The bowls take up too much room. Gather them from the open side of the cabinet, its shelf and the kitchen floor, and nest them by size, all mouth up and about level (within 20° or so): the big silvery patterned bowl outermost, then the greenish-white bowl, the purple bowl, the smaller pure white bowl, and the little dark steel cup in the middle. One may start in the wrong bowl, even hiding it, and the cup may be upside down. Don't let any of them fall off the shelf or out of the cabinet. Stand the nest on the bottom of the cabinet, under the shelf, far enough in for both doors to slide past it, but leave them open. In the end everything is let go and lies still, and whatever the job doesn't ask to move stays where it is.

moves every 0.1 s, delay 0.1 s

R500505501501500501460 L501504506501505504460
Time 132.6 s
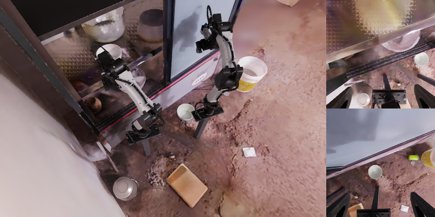C560 R563689466485589543595500532094 L440687398483588544593499538094

R500510503502501503460 L502507513501511507460
R502521502501501503469 L508513522502518510471
R504524501502501503489 L513514527504523512491
R505526499503501504494 L518517529505524512495
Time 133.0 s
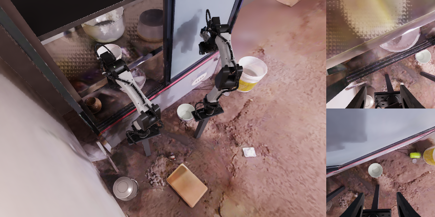C560 R564697466486591539595501531048 L441691402485588544596503527049

R504529498502501504500 L519517530506524512500
R501518500503499504500 L513510524506517510500
R500520501503499504500 L513511524506516510500
R501523502503499504500 L515513525507515511500
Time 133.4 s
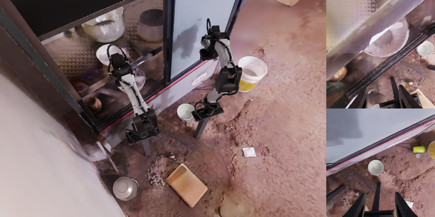C560 R566708464486593535596504527045 L448699410490587548599509504046

R501527499501500504500 L518515524506516511500
R501529501500500503500 L517516524507513510500
R500529503500500503500 L514515526508510510500
R500534503499500504500 L516518527508509509500
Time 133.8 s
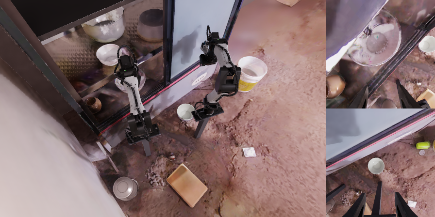C560 R568720463486594531597506525045 L455707416491586550598517488046

R500525504500500504500 L511510523507506507500
R499526504499500504500 L510510525508504507500
R499530505499500504500 L512514528508504508500
R499539502497500504500 L517524531506506508500
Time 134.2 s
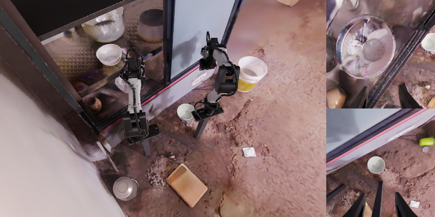C560 R569730462486595529597508523045 L460713422491584554594525478046

R499532502497500504500 L513520526505504506500
R499531503498501504500 L511518528505504505500
R499532504499501504500 L513518530506504504500
R499535502498501504500 L516522530505506503500
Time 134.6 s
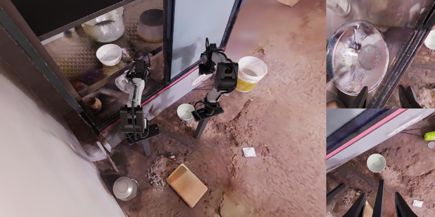C560 R569741462485596524597510521045 L465722428490583555591531470046

R499536501497501504500 L509522522502503502500
R499534503498502504500 L501517515501500501500
R499537502498502504500 L498507510
R500541501498503504500 L498503507
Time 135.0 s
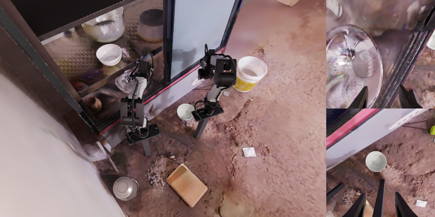C560 R570754460485597519597511519045 L468729433491583555589531467046

R500543500498503504500 L498501505
R499532502499503504500 L499501503
R499531503499503504500 L499502502
R500533503499504504500 L499502502
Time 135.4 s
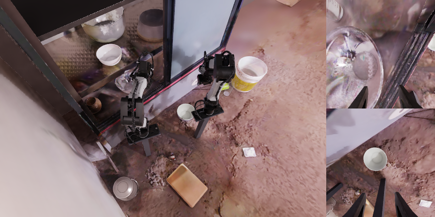C560 R571767459485598514598513517045 L468729434491583556589532467046

R500542499497504505500 L498502502
R500534497498504504500 L499501501
R499533499499504504500
R499533500500504504500
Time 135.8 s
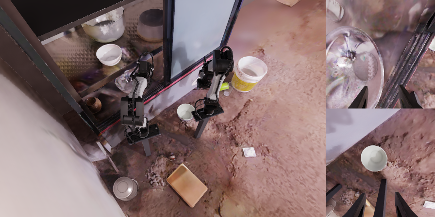C560 R572779457484598511598514514045 L468730434490582556589532468046

R500541497498504504500
R500534495497503504500
R500533499499503504500
R500535502500503504500
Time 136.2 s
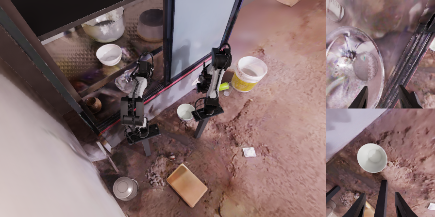C560 R573790456484598508598515511045 L468730434490582556589533468046

R499537500499503504500
R499537500499503504500
R500533504501503504500
R500536504501504504500
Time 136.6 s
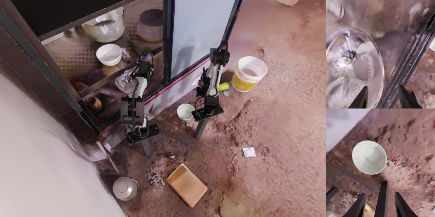C560 R574803453484599504598516508045 L468730434490582556589533468046

R500539501500504504500
R499542497499504504500
R498531497499504504500
R498531497500504503500
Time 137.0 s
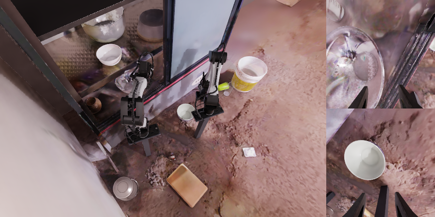C560 R574815452483599503598517505045 L468730434490582556589533468046

R498534497500504503500
R498542493498504504500
R498532491498504504500
R497527491498503504500
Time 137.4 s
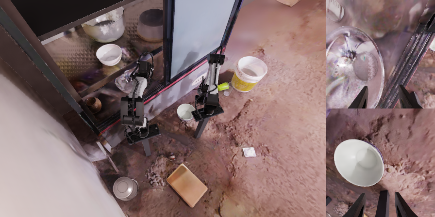C560 R575827450483599503599517503045 L468730434490582556589533468046

R496524493498503504500
R495526489496503504500
R495523487496503504500
R495518488496503504500
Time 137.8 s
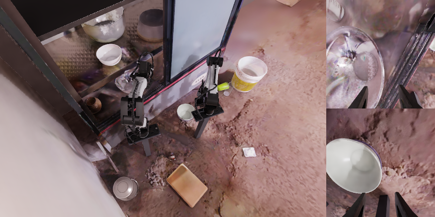C560 R575835450483598503599517502045 L468730434490582556589533468046

R495515487496502504500
R495511489496502504500
R494510491497502504500
R493510493497501504500
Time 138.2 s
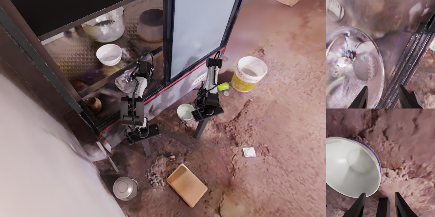C560 R575839449483598502599517501045 L468730434490582556589533468046

R492511493497501504500
R492511492497500504500
R491510491496500504500
R492507491496500504500
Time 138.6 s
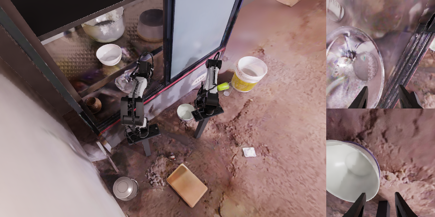C560 R575842450483598503599517501045 L468730434490582556589533468046

R492504490496500504500
R492503488496500504500
R492503487496500504500
R492503488496500504500
R492503488496500504500
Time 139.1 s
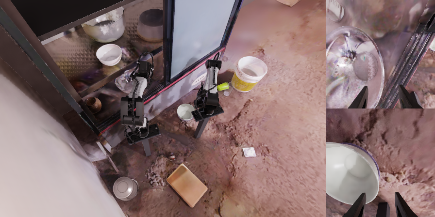C560 R575843450483598503598517501045 L468730434490582556589533468046

R493502489496500503500
R495501492497501502500
R497500495497501502500
R499500495
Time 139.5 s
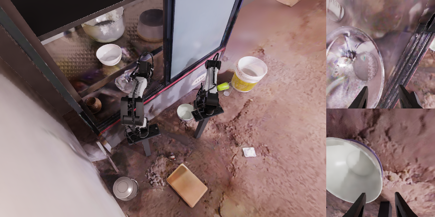C560 R573843449480598502598520501045 L468730434490582556589533468046

R500500495
R500500496
R500500497
hold
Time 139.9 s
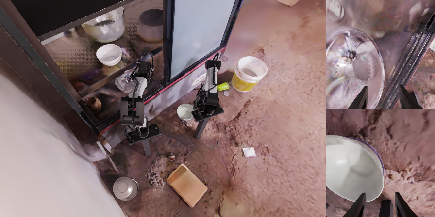C560 R573843448479598500598521500045 L468730434490582556589533468046

hold
hold
hold
R501507502 L501503508501501500500
R501514503 L502506517503501500500
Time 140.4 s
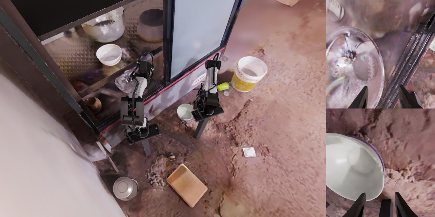C560 R573843447479598499598521500045 L468730434490582556589533468046

R499524502 L501515524503501500500
R497528501 L500522529503501500500
R497526500 L499523525502500500500
R496521501 L497520520502500500500
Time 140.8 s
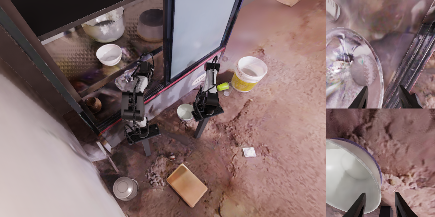C560 R573851447479598498598521499045 L468736439490583555589532467046

R497511503 L496512515
R498506505 L497507511502500500500
R500502506 L498503509
R500501506 L499502507
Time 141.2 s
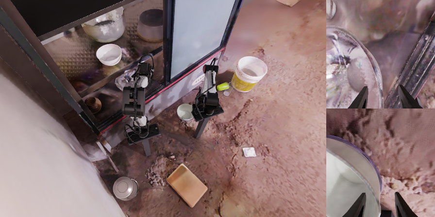C560 R572855447479598497598521499045 L467740441489583554589533467046

R500500504502499499460 L499501507502500500460
R500500504502499499460 L499501506502500500460
R500500504502499499477 L499501506501500499474
R501500504 L499502505501500499493
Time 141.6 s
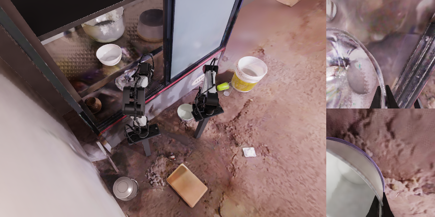C560 R572855447478598498598522499003 L468740442490583555589533467007

R502500504 L499501505501500499494
R502500503 L499501504501500500494
R503500503 L499502504
R503500503 L499502503
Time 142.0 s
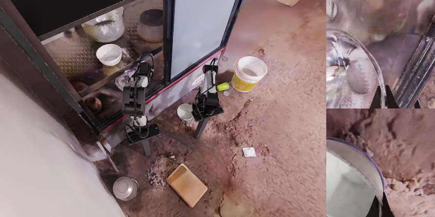C560 R571855447478597498598522500003 L467740442490583555589533468007

R503490508503500499498 L497483505503499501494
R503479513504500499498 L495465505505498502494
R500467514504502499498 L495459492503491503494
R497459516505503499498 L495454480503484505494
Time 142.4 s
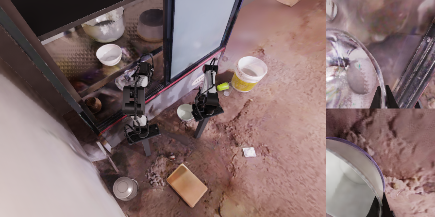C560 R571854446478598498598522500003 L467740442490584554589532467007

R490455513504503501498 L499448473505480504494
R485455508503503502498 L504444469507480503494
R483458503501503502498 L504445471508480502494
R480459498499503504498 L508456483510487502494
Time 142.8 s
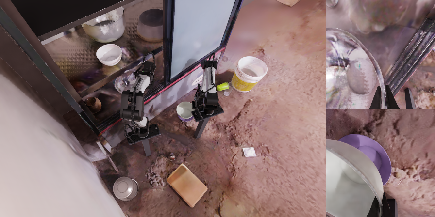C560 R568842445480598499598520499003 L470733433483586549592531478007

R480462496499502505498 L510466493511493502494
R480465495498502506498 L511473500512498501494
R481469494498502507498 L510474504512499501494
R483475496498502507498 L507474505512499502494
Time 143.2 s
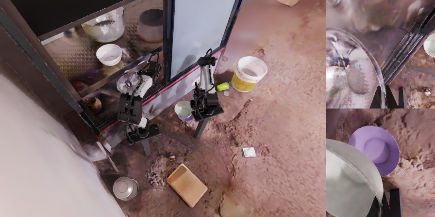C560 R564832442479598497598521500003 L476730430483585549594529481007

R485478497498501507498 L501480504511498503494
R485480499498501507498 L497484503509498503494
R486480499498500507498 L493488502508497504494
R486481498498500507498 L492488501507497504494
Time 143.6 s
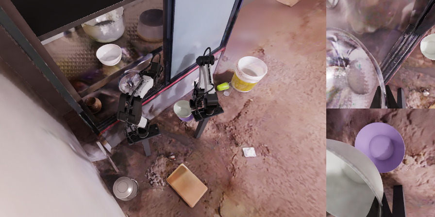C560 R561828440478597496597522500003 L478731429485585550594528480007

R487482497498500507498 L493487502507497504494
R488483496498501506498 L493487503507497504494
R488483497498501506498 L493488503507497504494
R489484499498501506498 L493489503507497504494
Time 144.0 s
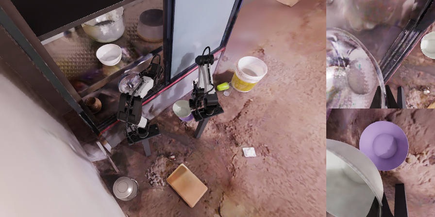C560 R559826439476597495597524501003 L478733428485586548594528479007

R490486501498500506498 L493487503507497504494
R491487501499500506498 L493484505507497504494
R491488500498500505498 L494483506508497504494
R492489500498501505498 L494483506508497504494
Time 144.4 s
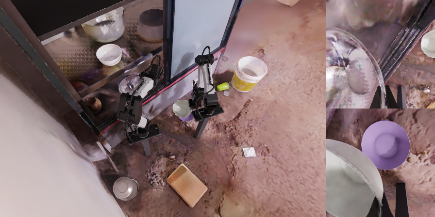C560 R558825439476597495597524501003 L477734428484587547594528479007

R492489500498501505498 L494482506508497504494
R493489501499501505498 L494483505507497504494
R493489501499501505498 L496484504507498503494
R494491501499501505498 L498486504506499502494
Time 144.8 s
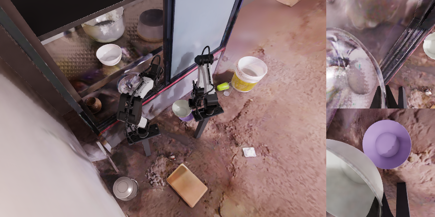C560 R558824439475597495597526502003 L476733428481585549593531482007

R496495499499501503498 L499490504504500501494
R498498497 L500494503
R499499497 L501497503
L501497503
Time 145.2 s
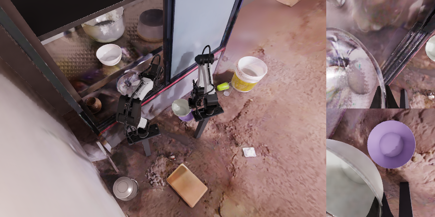C560 R556822439471596494596529501003 L475731428479583552593533484007

L501497502
R501500502 L501498502
R501500502
hold
